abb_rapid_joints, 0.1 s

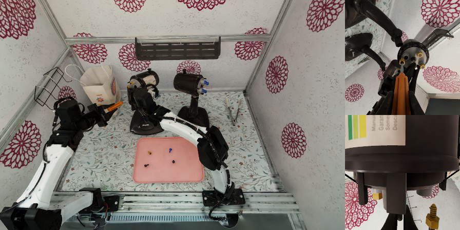R joints 48 112 100 3 15 107, 427 121 340, 83 55 -12, -22 13 -97, 7. L joints -5 62 61 -19 31 -118, 335 188 334, 76 -59 -28, 55 35 76, 20. Camera -159 -76 894, 61 0 -79, -5 -100 -3
T_ROB_R: MoveAbsJ [48.1,112.3,100.0,3.3,15.2,106.5], vmax, fine, tool0;
T_ROB_R: g_MoveTo 7.3;
T_ROB_L: MoveAbsJ [-5.0,62.2,61.0,-18.6,30.8,-117.7], vmax, fine, tool0;
T_ROB_L: g_MoveTo 19.5;

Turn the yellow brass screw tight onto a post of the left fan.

T_ROB_R: g_MoveTo 0.0;
T_ROB_L: MoveAbsJ [-5.8,62.8,61.2,-16.3,29.3,-118.3], vmax, fine, tool0;
T_ROB_L: g_MoveTo 0.0;
